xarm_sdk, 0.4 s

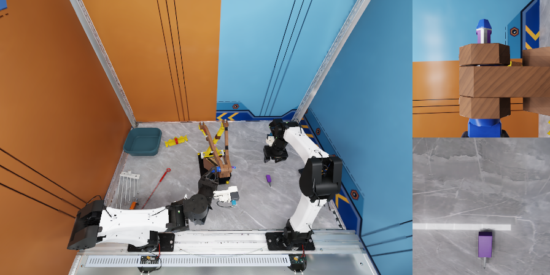R 347 -279 114, -1 2 -100, -1 -100 -2, 53. L 198 27 282, 94 -34 -2, -1 3 -100, 22. Camera -129 51 876, 64 1 -76, 0 -100 -1
right.set_servo_cartesian([347.0, -278.6, 113.8, -179.0, 0.7, -0.7])
right.set_gripper_position(479)
left.set_servo_cartesian([198.4, 26.7, 282.4, -90.9, 1.4, -109.8])
left.set_gripper_position(194)

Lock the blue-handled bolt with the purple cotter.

right.set_servo_cartesian([325.6, -283.8, 99.4, -179.5, 10.1, -0.4])
right.set_gripper_position(480)
left.set_servo_cartesian([198.4, 26.7, 282.4, -90.9, 1.3, -109.8])
left.set_gripper_position(0)
